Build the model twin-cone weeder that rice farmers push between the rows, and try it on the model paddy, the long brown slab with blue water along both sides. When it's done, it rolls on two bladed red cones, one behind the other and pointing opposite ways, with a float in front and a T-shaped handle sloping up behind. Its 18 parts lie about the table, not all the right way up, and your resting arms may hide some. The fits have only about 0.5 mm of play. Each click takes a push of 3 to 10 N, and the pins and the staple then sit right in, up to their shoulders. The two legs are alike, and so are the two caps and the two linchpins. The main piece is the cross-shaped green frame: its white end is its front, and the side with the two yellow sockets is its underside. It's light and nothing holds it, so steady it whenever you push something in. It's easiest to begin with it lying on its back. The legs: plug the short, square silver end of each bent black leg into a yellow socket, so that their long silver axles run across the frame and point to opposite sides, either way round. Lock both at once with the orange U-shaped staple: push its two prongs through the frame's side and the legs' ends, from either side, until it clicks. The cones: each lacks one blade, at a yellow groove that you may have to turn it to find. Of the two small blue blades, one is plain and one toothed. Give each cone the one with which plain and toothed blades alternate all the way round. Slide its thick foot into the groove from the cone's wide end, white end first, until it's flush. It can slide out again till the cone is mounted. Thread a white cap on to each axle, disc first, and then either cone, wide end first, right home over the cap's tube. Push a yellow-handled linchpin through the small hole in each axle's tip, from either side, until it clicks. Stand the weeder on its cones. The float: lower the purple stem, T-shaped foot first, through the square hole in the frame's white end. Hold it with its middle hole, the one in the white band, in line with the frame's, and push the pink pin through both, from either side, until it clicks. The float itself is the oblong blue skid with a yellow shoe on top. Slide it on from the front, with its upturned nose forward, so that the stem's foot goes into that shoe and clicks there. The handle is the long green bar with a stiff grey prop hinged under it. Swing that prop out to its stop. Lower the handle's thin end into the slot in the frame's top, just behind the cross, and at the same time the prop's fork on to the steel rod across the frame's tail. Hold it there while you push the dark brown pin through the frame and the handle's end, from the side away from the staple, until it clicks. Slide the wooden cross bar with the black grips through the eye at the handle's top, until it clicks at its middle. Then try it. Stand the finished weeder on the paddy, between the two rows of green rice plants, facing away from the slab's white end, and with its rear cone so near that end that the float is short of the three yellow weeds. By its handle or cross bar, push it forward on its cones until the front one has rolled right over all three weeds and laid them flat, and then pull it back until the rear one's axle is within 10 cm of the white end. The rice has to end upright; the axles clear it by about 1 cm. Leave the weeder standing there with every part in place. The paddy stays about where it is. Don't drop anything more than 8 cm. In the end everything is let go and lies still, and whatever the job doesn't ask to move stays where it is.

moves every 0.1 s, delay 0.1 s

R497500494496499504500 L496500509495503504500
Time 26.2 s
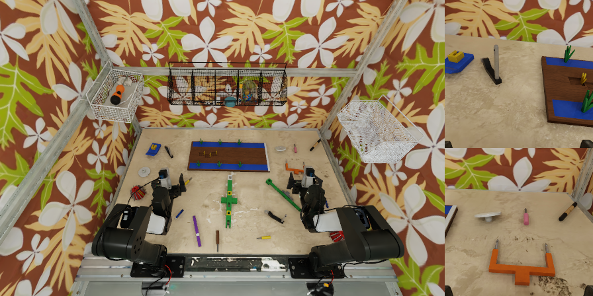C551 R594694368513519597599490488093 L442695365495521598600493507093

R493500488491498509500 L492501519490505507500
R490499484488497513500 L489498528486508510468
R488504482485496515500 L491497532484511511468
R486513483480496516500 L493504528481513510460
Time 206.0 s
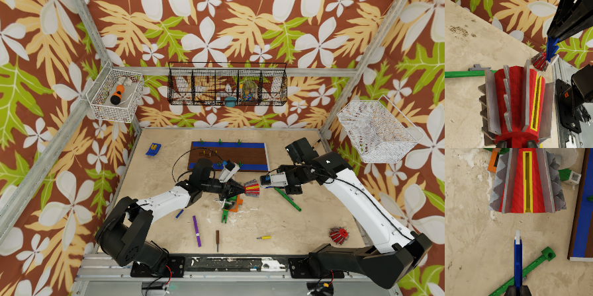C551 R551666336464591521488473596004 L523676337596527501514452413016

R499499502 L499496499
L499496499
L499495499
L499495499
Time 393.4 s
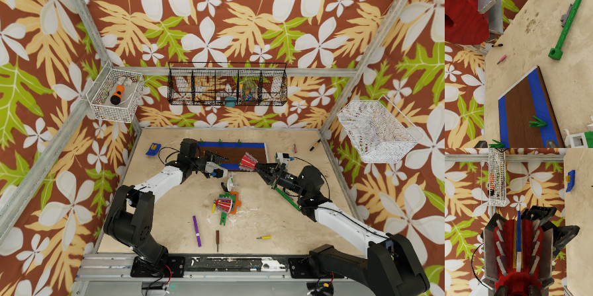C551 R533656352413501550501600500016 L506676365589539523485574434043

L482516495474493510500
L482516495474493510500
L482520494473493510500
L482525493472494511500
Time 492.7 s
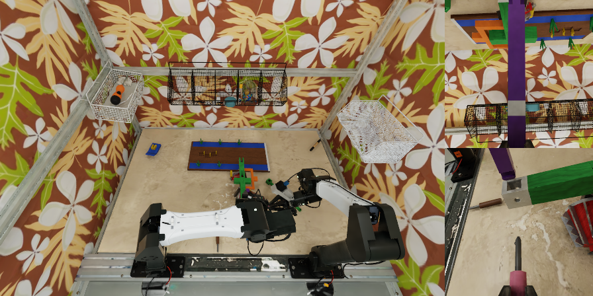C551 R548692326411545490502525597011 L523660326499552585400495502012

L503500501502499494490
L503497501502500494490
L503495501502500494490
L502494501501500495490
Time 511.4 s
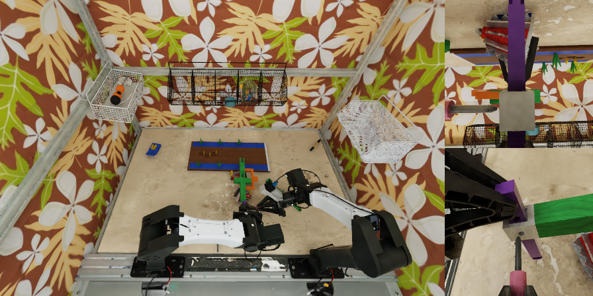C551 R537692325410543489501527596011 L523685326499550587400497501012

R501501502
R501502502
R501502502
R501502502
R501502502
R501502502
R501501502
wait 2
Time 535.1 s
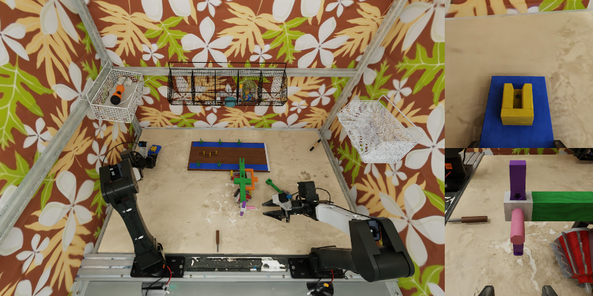C551 R543696325404526503503499600034 L405713408516544589599498483051

L512463480506500502490
L513465481507499503490
L516465478508499503490
L522465470508499502490
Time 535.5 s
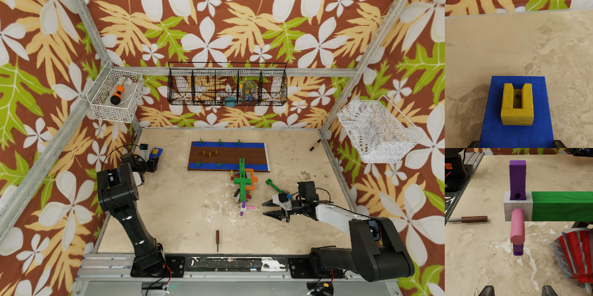C551 R543696325404526503503499600034 L411710398516546587599498484051

L515463481509499503490
L513462483510499503490
L515464480510498503490
L522467472509498502490
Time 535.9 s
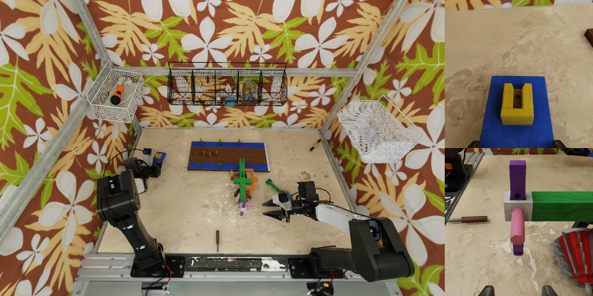C551 R543696325404526503503499600034 L417707389515546588599498484051

L525466471509498502490
L524466473510498502490
L522468474510498502490
L522471473509497501490
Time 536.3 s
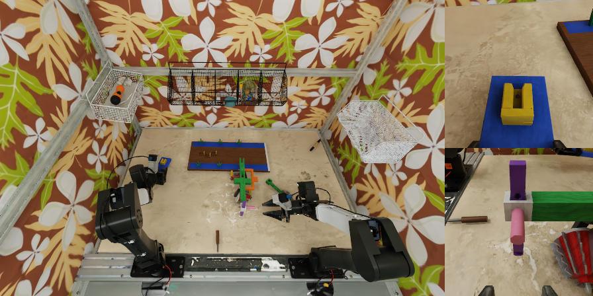C551 R543696325404526503503499600034 L427703378515545588599499484051

L523473473509497501490
L523474474509497501490
L523477473508497501490
L523480472507496500490
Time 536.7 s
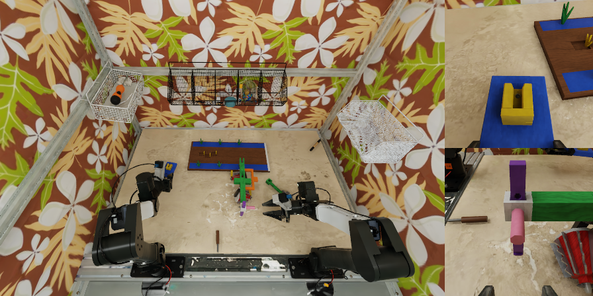C551 R543696325404526503503499600034 L437700369514543589599501484051

L522483472505495499490
L522487471504495499490
L521490470503494499490
L519494471503494499490
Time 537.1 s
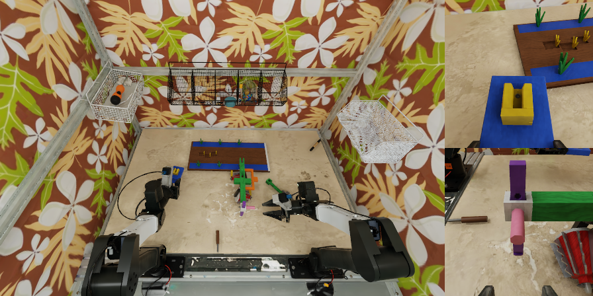C551 R543696325404526503503499600034 L448697359515540590598502483051

L519496471502493498490
L518497471501492498490
L516497472501492498490
L514499472501491498490
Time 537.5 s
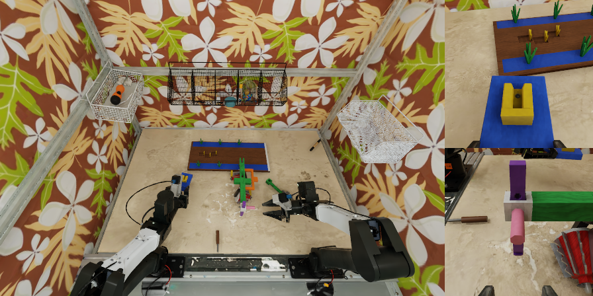C551 R543696325404526503503499600034 L460695349517539590598502481051

L513503472501490499490
L512504474501490499490
L512502475501488498490
L511500477502487497490
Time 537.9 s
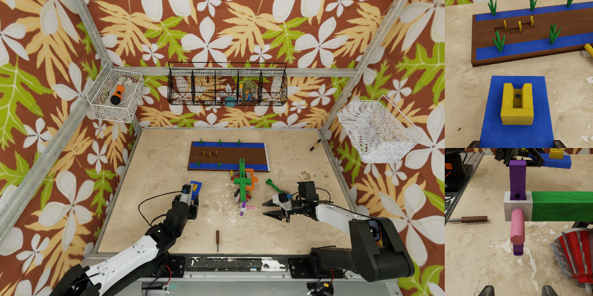C551 R543696325404526503503499600034 L471698338518541589598503479052

L511497479503487496490
L513493482504486495490
L517488483506486493490
L518487484506487492490
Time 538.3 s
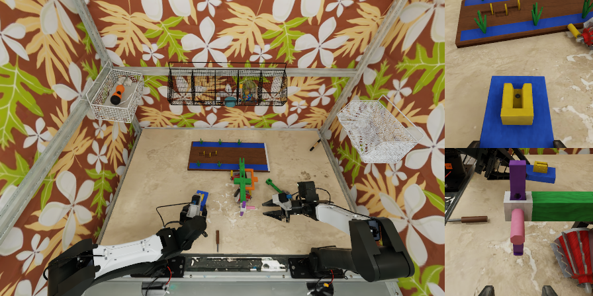C551 R543696325404526503503499600034 L479701330515543589598506481052

L518490484506488492490
L519492483506488491490
L519492484505489492490
L521494483505490492490
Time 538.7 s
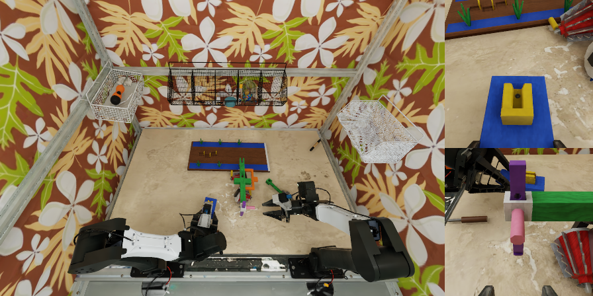C551 R543696325404526503503499600034 L489703322511543590599507484052

L520496483504490492490
L519498483504491494490
L519499483504492495490
L520499483504493495490
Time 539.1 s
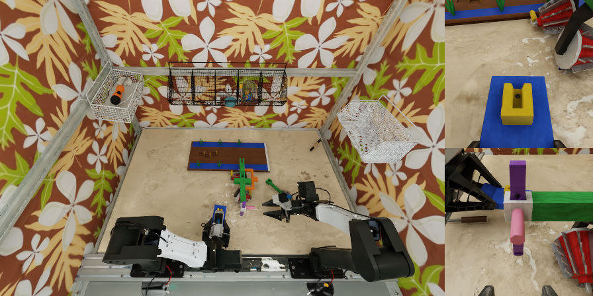C551 R543696325404526503503499600034 L500706315509542590599503489052

L519499485505494496490
L520501486505494497490
L522502487505495498490
L522502487504496499490
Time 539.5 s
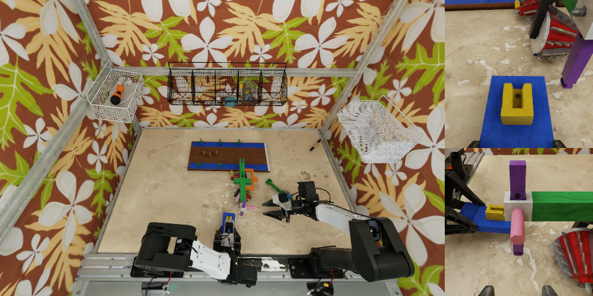C551 R543696325404526503503499600034 L510710308506542591600501493052

L521504491504497499490
L518505495504497500490
L515506497504497501490
L512504498503498501490
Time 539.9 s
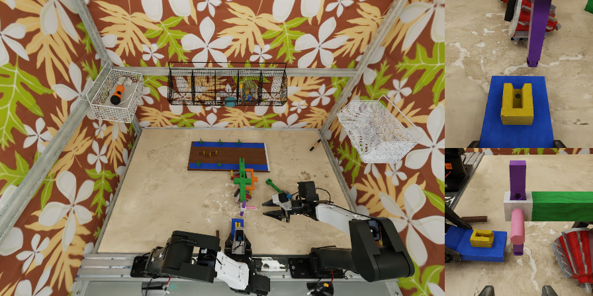C551 R543696325404526503503499600034 L519715305505541591600499495052

L510501499503499501490
L506498500503499502490
L502495505503499502490
L499493509503499503490
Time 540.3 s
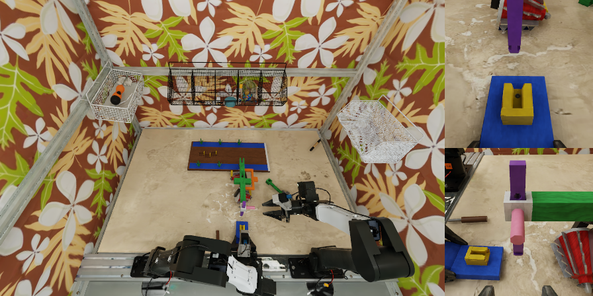C551 R543696325404526503503499600034 L523718303504540591600498496052

L497492512503500503490
L497492514503500502490
L497492516503500502490
L496492516
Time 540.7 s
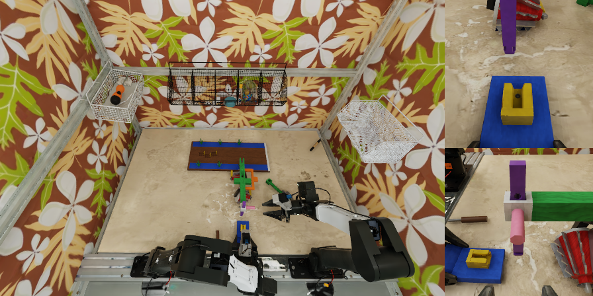C551 R543696325404526503503499600034 L523718305505539592600499495051

L496491512
L496491509
L496491507
L496490506
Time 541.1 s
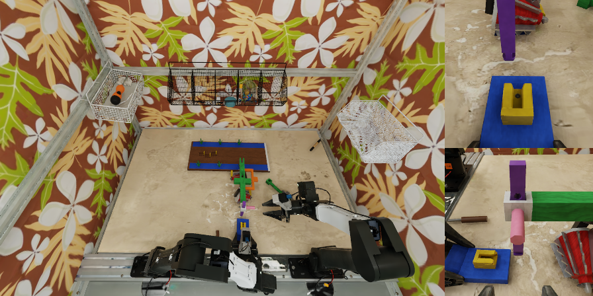C551 R543696325404526503503499600034 L523718307505539592600500495051

L495490506
L495490506
L495490506
L495490506
L495490506
L495490506
L496491505
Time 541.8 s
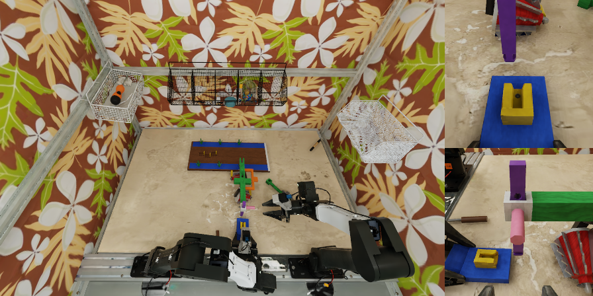C551 R543696325404526503503499600034 L523717307504539592600500495051

L498493503
L498496501
L498498500
L498498500
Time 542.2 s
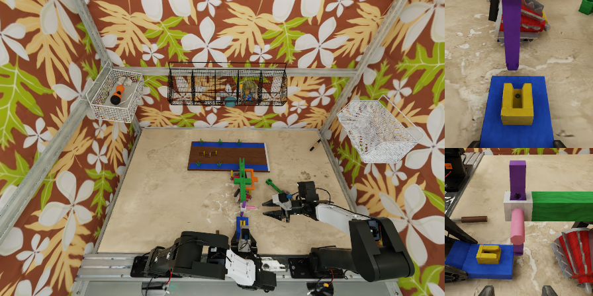C551 R543696325404526503503499600034 L523716308504539592600500496051

L498498501
L498498501
L498498501
L498498500
L498498501
L498498501
L498498500
L498498500
L498498501
L498498500
L497498503
L496498506500499502490
L496498509
L497498510500499502490
L499499506
L501499502
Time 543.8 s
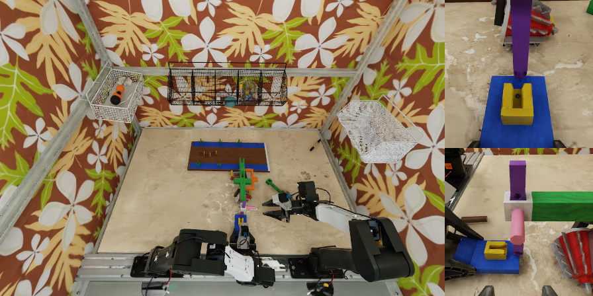C551 R543696325404526503503499600034 L521716311502539592600502497051

hold
hold
hold
hold
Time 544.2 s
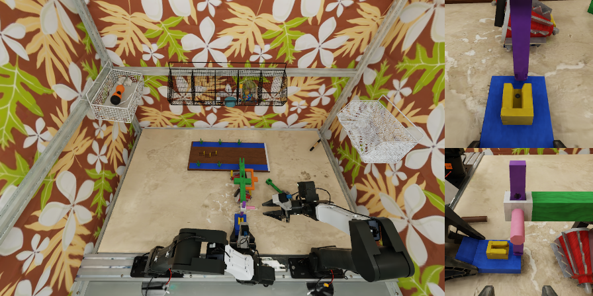C551 R543696325404526503503499600034 L521716311502539592600503497051

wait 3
L502499502
L503500505
L503500505
L501500504
L500500502
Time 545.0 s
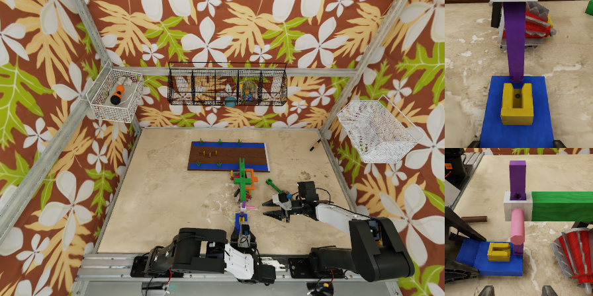C551 R543696325404526503503499600034 L522716312502539592600502497051

hold
hold
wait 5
L499499504
L498499506
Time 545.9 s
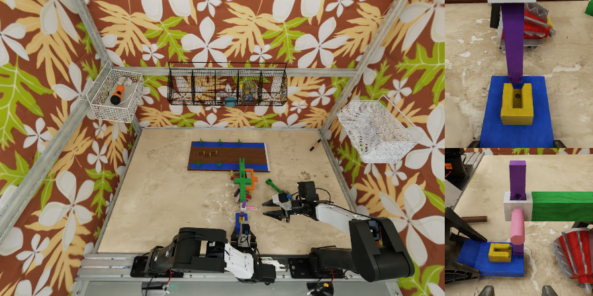C551 R543696325404526503503499600034 L522716312502539592600502497051

L498499507
L499499507
L501500505
L502500503
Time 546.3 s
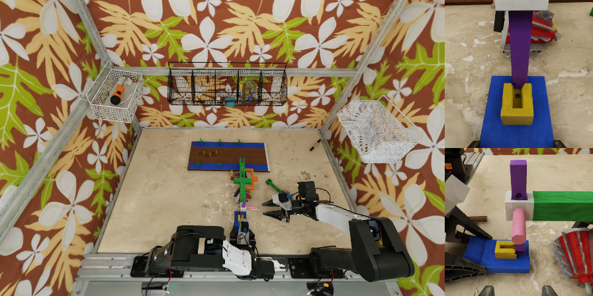C551 R543696325404526503503499600034 L521716314502539592600503497051

L502500501
hold
hold
hold
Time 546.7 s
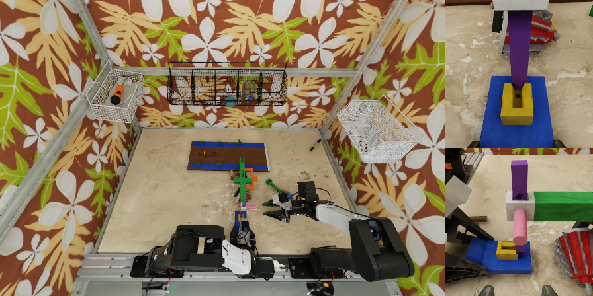C551 R543696325404526503503499600034 L521716315502539592600503497051

R487503500
R475507501
R466511500499500501500
R464512505
R476506511501505501500
